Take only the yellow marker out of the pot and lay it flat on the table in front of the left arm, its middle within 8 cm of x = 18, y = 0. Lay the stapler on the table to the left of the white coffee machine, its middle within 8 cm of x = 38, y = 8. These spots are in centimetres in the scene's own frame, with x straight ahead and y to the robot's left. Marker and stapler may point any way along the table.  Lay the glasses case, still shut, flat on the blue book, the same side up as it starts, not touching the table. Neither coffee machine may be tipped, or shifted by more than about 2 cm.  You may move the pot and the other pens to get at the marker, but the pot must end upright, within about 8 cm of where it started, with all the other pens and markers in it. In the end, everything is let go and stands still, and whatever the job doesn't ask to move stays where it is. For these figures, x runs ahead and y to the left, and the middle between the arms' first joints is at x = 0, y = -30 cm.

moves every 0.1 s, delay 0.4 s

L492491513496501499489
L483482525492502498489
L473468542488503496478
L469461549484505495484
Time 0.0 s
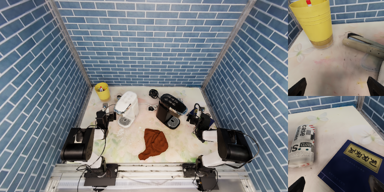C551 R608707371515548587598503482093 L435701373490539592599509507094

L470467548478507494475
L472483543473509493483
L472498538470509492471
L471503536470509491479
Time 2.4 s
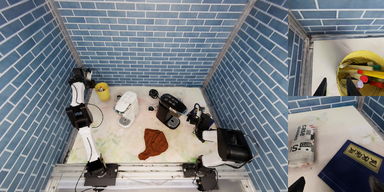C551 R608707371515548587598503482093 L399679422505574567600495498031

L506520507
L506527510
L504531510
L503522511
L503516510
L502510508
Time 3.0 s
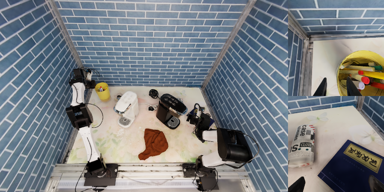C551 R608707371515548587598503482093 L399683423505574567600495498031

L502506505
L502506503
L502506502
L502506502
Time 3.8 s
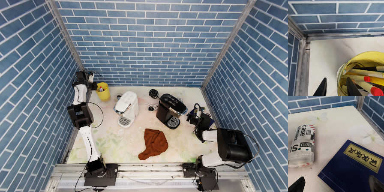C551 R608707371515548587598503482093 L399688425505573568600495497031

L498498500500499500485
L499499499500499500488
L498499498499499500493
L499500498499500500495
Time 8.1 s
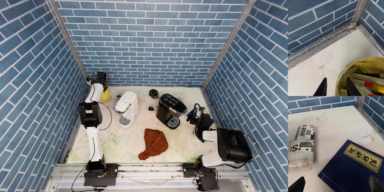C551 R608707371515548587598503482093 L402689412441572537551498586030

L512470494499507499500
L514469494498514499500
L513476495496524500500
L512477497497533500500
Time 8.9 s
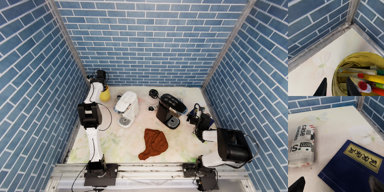C551 R608707371515548587598503482093 L406684411448574543565501576030

L518482519505546503500
L520480520507546503500
L520480520508546503500
L521483520508546503500
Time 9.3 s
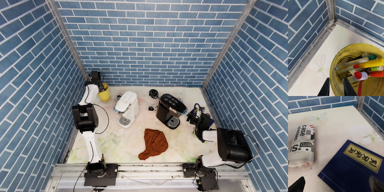C551 R608707371515548587598503482093 L406683414466575556587503549022

L521486522509546503500
L522495521508546502500
L523504517507545502500
L525507512506545502500
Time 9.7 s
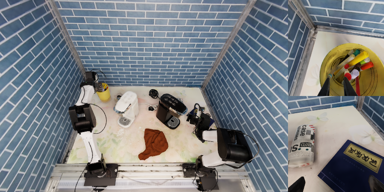C551 R608707371515548587598503482093 L409680418489573567599504511022

L524506506505539501500
L523503502505533500500
L520501497503525498500
L517500496502519497500
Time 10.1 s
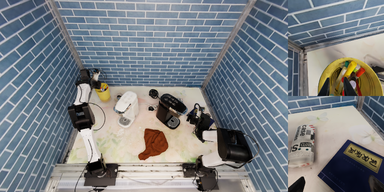C551 R608707371515548587598503482093 L411680426513568572596510474022

L513500495501513497500
L511500494500509496500
L509501495500507496500
L508500496500505496500
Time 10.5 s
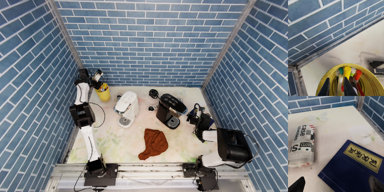C551 R608707371515548587598503482093 L414681428527566570587513453022

L507500496500505496500
L506500497500504496500
L504500498500503497500
L502500499
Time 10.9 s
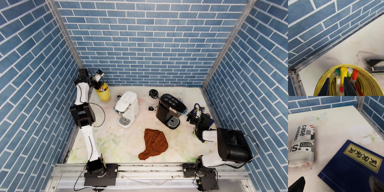C551 R608707371515548587598503482093 L416681428531566568584514448022

hold
hold
hold
hold
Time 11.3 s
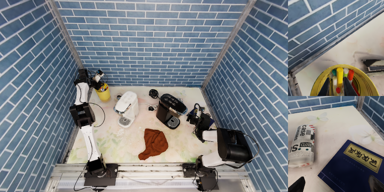C551 R608707371515548587598503482093 L417681427536565567583511445022

hold
hold
hold
L503509502497498501500
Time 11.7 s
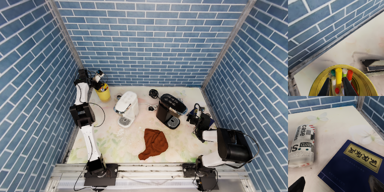C551 R608707371515548587598503482093 L417681427536564567583511445022

L505515502495498501500
L505516502494498501500
L504517502495497501500
L506515503496498501500
L506514503497498501500
L504513503497498501500
L503514504498498501500
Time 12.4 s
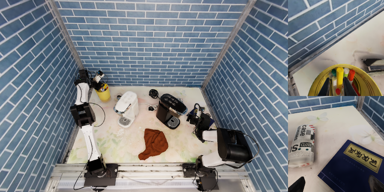C551 R608707371515548587598503482093 L417684428536566566583510445022

L502514504
L503513505
L504514505
L504513505
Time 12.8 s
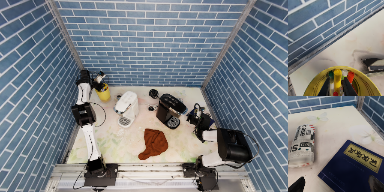C551 R608707371515548587598503482093 L418686428536568565583509445022

L503512504
L502511503498498500500
L502510502498498500500
L502508502
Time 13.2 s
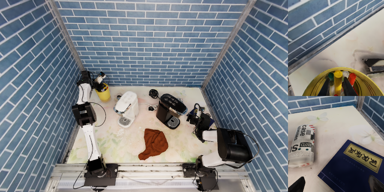C551 R608707371515548587598503482093 L418688429535567565583510445022

L502505502
L502504502
L502504501
L501504501
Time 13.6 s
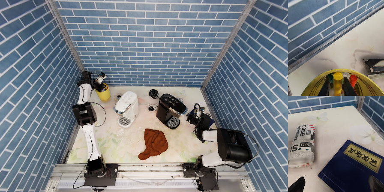C551 R608707371515548587598503482093 L418690429535568564583509445022

L501504500
L501504499
L501503499
L502502498
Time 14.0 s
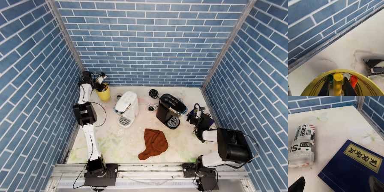C551 R608707371515548587598503482093 L419690430534568565584509446022

L502502498
L502502498
L502502498
L501502498
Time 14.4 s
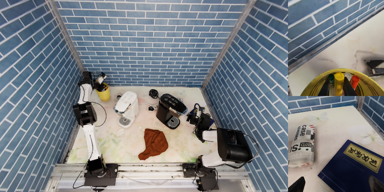C551 R608707371515548587598503482093 L419690430534568565584510446022

L501502498
L501502498
L501502498
L501502498499500500492
L501502498499500500492
L500501498499500500488
L499499498500499500490
L499499499500499500492
L498499499500499500495
L498498499500499500495
L499488500500499499490
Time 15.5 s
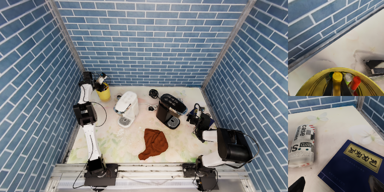C551 R608707371515548587598503482093 L419691430534568565584509446012

L500477501502499498490
L502463505505500495490
L505451511511500493490
L507445513515501490490
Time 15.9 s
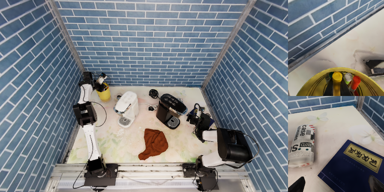C551 R608707371515548587598503482093 L419691430534568565584509446011

L508444512516502488490
L505430510520502487490
L502416508524502486490
L499402502528503485490
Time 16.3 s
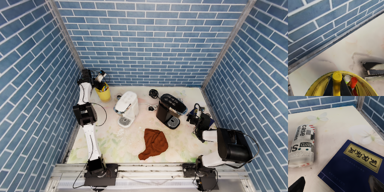C551 R608707371515548587598503482093 L420685430535567565585506448011

L494391496531503484490
L493394494531503487490
L493403495530503490490
L496421497525503494490
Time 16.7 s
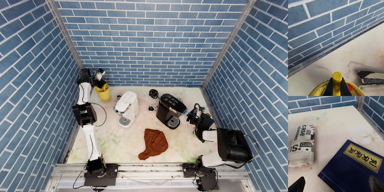C551 R608707371515548587598503482093 L422677431542557571587497450011

L499436498521504496490
L499449498517503499490
L499454497515503501490
L498456497514502502490
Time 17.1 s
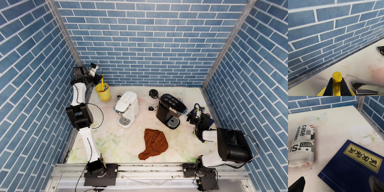C551 R608707371515548587598503482093 L419659430547538580587493451011

L498455496514502503490
L498455496514502503490
L498456496514502504490
L498459496513502504490
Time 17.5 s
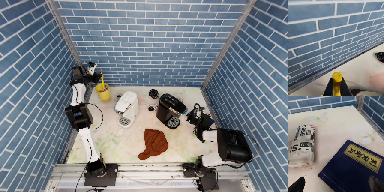C551 R608707371515548587598503482093 L419658430549534580587491451011

L499469498510502503490
L500483500506501502490
L500495502503501501490
L500502502
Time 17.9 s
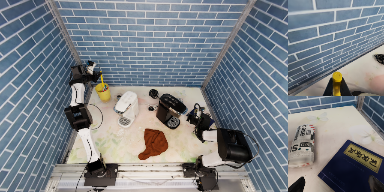C551 R608707371515548587598503482093 L419653430549530582586494450011

L499504501
L499504501
L499504501
L499504501
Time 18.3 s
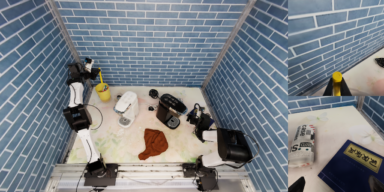C551 R608707371515548587598503482093 L419645429550525583586500448011

L499504501
L499504501
L499504501
L499504501
L499504501
L505505483491497500490
L510507464483493499490
L516516440474489499490
L520516424469486500490
L518527420467485502490
L518543422465485503490
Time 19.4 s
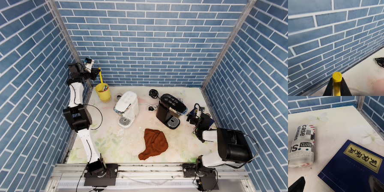C551 R608707371515548587598503482093 L419648427549529582586496450011

L514564425462485504490
L510576425460484504490
L508576425460484505490
L508570423461484505490
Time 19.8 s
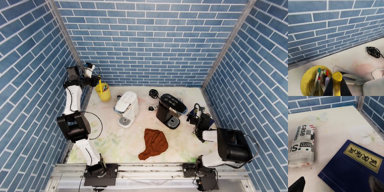C551 R608707371515548587598503482093 L425650404538551577592485464011

L508564423462484506490
L509562421462484507490
L508563420461484507490
L508563418461484507490
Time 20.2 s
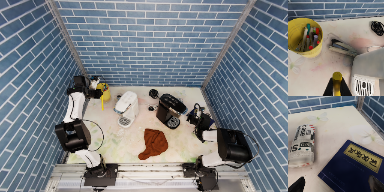C551 R608707371515548587598503482093 L430671382528577557596479482011

L506563417461483508490
L507561417462483509490
L505560425466484510490
L503559434470484511490
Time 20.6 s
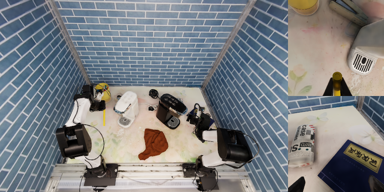C551 R608707371515548587598503482093 L434689362518594530598481501011

L500553450477487510490
L498548465483489509490
L496539478489492507490
L496532485493495505490
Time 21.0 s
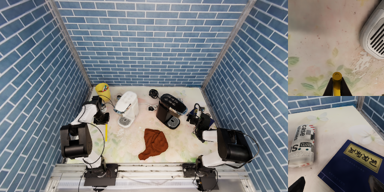C551 R608707371515548587598503482093 L438708341511599500598489518011

L497525487494497504490
L498521486494498504490
L498515484494498503530
L498512482493498503530
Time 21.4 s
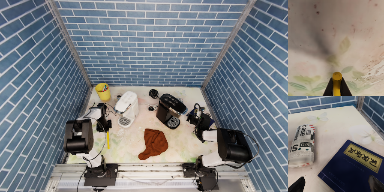C551 R608707371515548587598503482093 L438720336507599491596496526011

L499509480492499503523
L499508480492499503500
L499508479491499503500
L499508478491499503500
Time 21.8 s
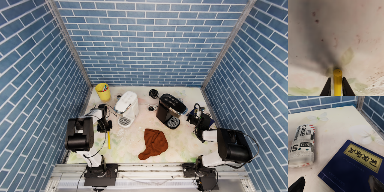C551 R608707371515548587598503482093 L437723337506600493596496527029

L499507480492499502500
L499504485494499501500
L499501490495499501500
L499502490495499501500
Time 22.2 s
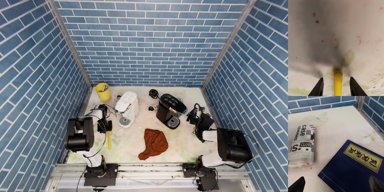C551 R608707371515548587598503482093 L437724336505600492596498527041

L499502490496499501500
L500501493497500500500
L500501494
L500501494
